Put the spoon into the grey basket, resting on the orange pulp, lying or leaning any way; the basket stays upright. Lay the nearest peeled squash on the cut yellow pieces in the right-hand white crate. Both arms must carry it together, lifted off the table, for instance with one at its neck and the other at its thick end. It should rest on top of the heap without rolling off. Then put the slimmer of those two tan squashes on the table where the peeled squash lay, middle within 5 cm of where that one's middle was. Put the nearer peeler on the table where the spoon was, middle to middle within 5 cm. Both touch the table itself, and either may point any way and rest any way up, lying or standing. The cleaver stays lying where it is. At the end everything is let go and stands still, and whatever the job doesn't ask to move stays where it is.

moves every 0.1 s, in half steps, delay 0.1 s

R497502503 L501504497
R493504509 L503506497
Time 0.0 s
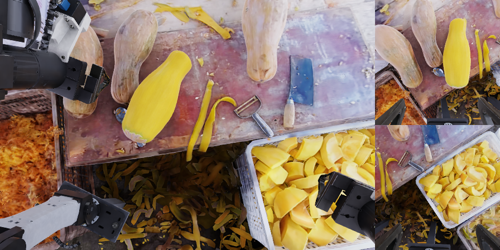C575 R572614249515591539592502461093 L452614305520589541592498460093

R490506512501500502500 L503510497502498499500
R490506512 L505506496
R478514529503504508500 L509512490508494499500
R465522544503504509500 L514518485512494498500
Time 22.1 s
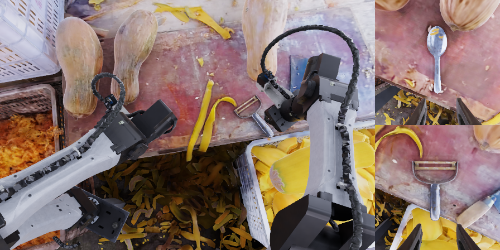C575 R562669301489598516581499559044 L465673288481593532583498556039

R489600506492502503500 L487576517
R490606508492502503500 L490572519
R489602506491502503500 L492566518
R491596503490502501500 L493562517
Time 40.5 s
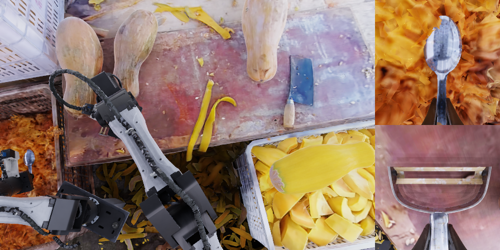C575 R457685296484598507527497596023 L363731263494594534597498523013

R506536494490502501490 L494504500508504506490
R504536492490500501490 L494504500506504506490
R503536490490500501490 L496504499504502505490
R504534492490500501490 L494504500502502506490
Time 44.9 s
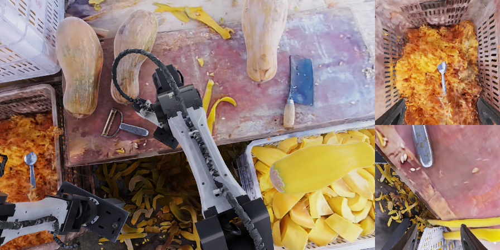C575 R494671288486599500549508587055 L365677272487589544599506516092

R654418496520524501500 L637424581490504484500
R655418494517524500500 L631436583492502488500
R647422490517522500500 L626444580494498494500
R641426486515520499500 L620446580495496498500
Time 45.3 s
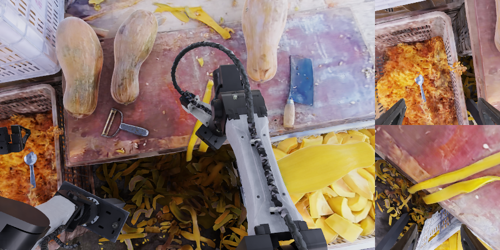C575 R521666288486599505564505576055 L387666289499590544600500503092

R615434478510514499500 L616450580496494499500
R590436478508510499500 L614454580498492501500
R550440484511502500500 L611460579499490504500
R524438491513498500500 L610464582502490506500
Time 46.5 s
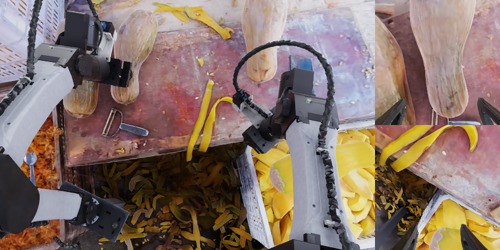C575 R546663285487599506575506566055 L453664330512592538598495479092

R498442501514498497500 L506486536513490506500
R498442501514498497500 L496474529513490506500
R499446503512498498500 L491468522513492506500
R499460503510498499500 L491470516511492507500
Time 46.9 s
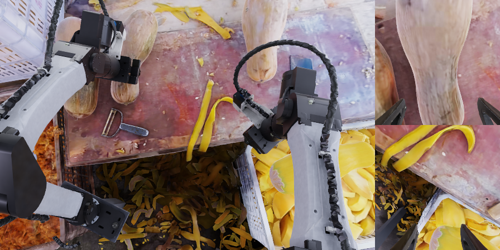C575 R546660285487599509574504567055 L456667334512591539598496480092

R498482501 L490472512510492505500
R499502496 L490472512510492505500
R499508496 L493474509508494506500
R499508498 L494476508508496504500
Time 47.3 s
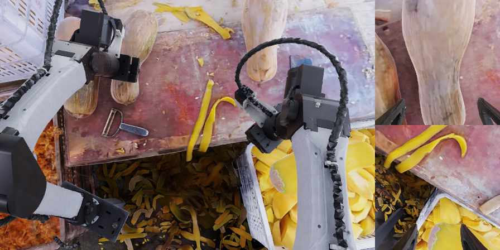C575 R546655285488598513574500567055 L455666335510591540598497482092

R499508498 L497480503505498502500
R499508498 L497486499
R499508498 L499490498
R499506498 L501494497
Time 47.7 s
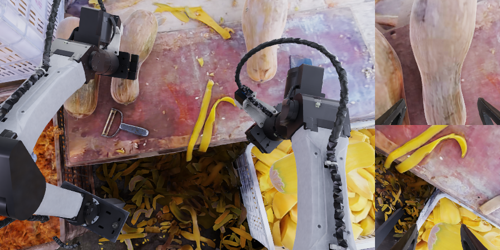C575 R546655285488598513574501567055 L455663336508590543599500483092

R500506500
L501502496
L501504496
L501502497
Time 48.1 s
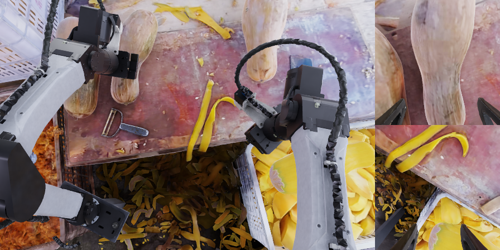C575 R546656285487598512574501567055 L455663336508590543599500483092

hold
hold
hold
hold
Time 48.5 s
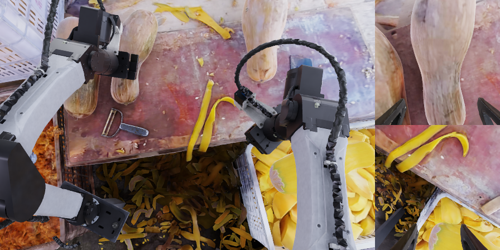C575 R546656285487598512574501567055 L455663336508590543599500483093

L501508504
L503516508
L503532516
L506548523
L506566530
L506580530
L506582528
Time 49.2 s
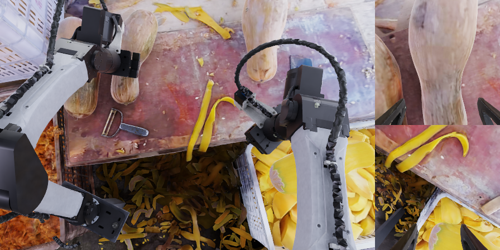C575 R546656285487598512574501567055 L455666339508589544599500483093

L505582526
L504576522
L503572520
L503562514
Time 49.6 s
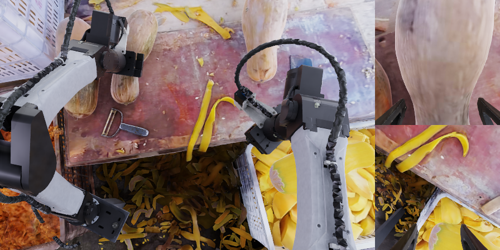C575 R546656285487598512574501567055 L456674343508589544599500483093

L501554508
L499544503
L499538498
L498536494
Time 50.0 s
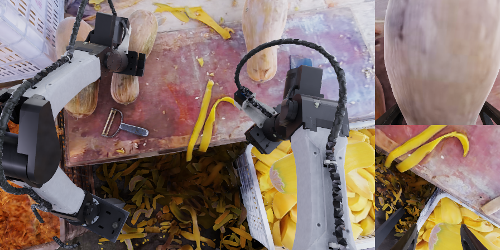C575 R546656285487598512574501567055 L457677346508589545599499483093

L497538492
L497538491494500500500
L497538491494500500500
L497534491494500500500
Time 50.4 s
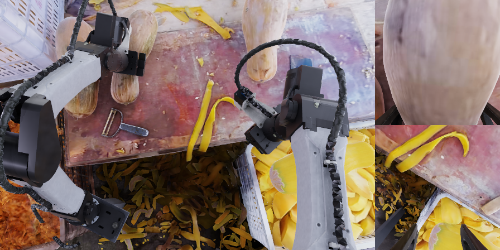C575 R546656285487598512574501567055 L457679346508589545599499483093

L498520494
L498506501
L498506501
L498506501
L497506499
L497506499
L498506501
L498506501
L498506501
L498506501
L500506500
L497506499500500500460
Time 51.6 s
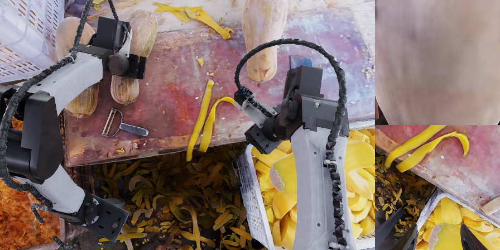C575 R546656285487598512574501567055 L457681345508590543599500483093

L498506501500500500460
L497506499500502500460
L499506498500502500460
L499506498500502500460
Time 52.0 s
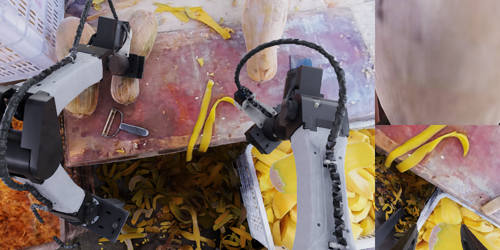C575 R546656285487598512574501567055 L457681345508590544599499484084

L501506497
L501506497
L510454541524502496490
L517400583547500490490
L523348611567500485490
L528296639587500482490
L534256654603500478490
L536214667617500475490
L538198660616500473490
L542184648616498473490
L548164629613496472490
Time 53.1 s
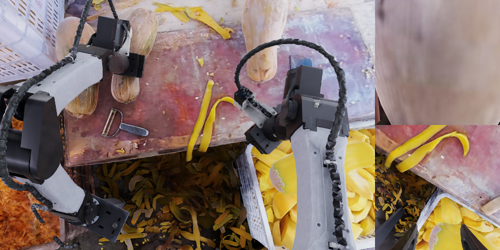C575 R546656285487598512574501567055 L457681346508589545599499484085

L557140611611494471490
L575136584609486465490
L586132563607476460490
L599158545605462456490
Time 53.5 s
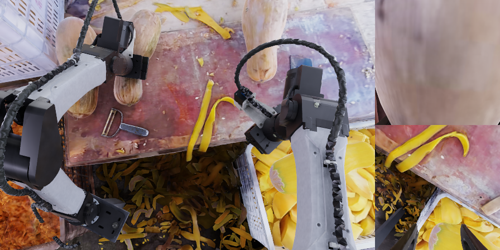C575 R546656285487598512574501567055 L461677342506590544599501485085

L601196532600450452490
L595242515589440453490
L583284500577432453490
L564314501572430457490
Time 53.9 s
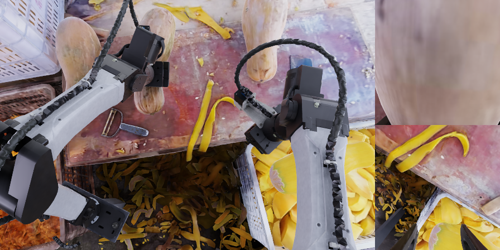C575 R546656285487598512574501567055 L477668331503587550600499496085

L553330505571430462490
L537342538576438464490
L527352569582446467490
L522360598587454469490
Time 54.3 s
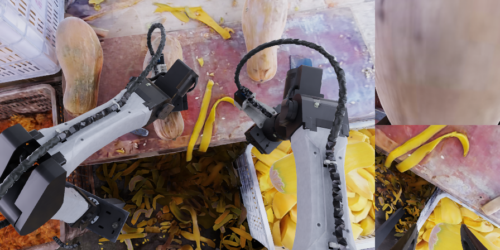C575 R546656285487598512574501567055 L486673314496590543599499511084

L518368615588460473490
L519370619583466477490
L522374615577472479490
L521390594562480484490
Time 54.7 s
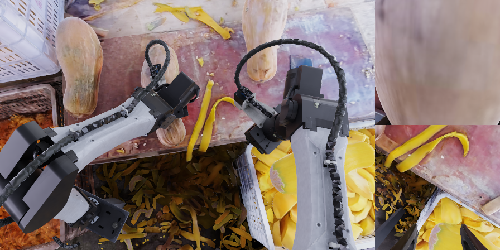C575 R546656285487598512574501567055 L484680312493590543598499518084

L517412577548486487490
L508444552533490492490
L499474528518494498490
L496490512509496501490
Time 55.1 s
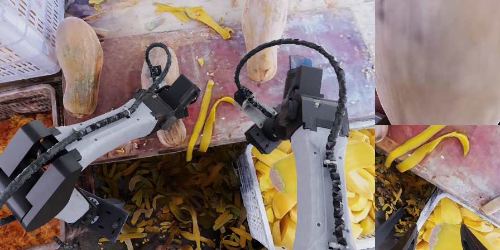C575 R546656285487598512574501567055 L485681312493590544598498519084

L490504495498498505490
L490504497
L490502497
L490502497
L490504497
L490504497
L490502497
L490502497
L492502496
L492502496
L492502496
L490502497
L493502498
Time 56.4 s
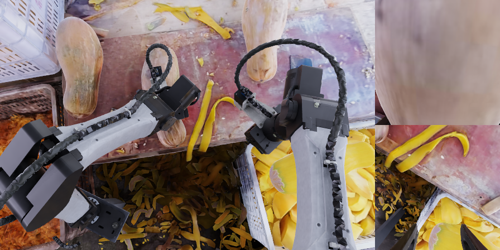C575 R546656285487598512574501567055 L485682312493590544598499519084

L494502500
L494502500
L494502500
L494502500
L494502500
L494502500
L496502499
L494502500
L494502500
L494502500
L496502499500498500514
L496502499500498500510
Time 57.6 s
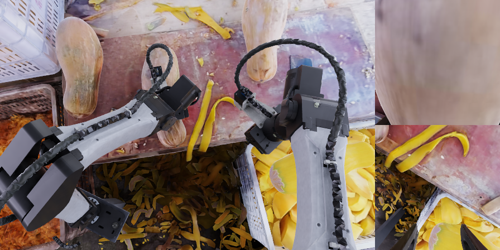C575 R546656285487598512574501567055 L485682312492590544598499519085

L496502499500498500509
hold
hold
hold
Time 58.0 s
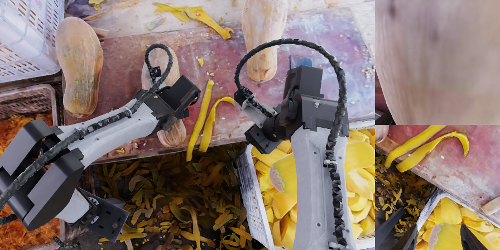C575 R546656285487598512574501567055 L484682311491590543598500521093

L501496497
L501492496
L503472486
L504452475
L510414462
L508378452
L514358455
L511358464
